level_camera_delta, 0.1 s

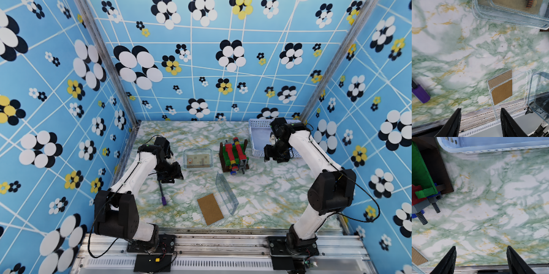R 321 732 455, -2 100 7, 100 2 -9, 60. L -136 761 370, 39 92 0, 91 -38 15, 43. Camera 896, 0 77 64, 100 0 0

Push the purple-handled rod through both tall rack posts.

R503497501502501500501 L473510468507487529493
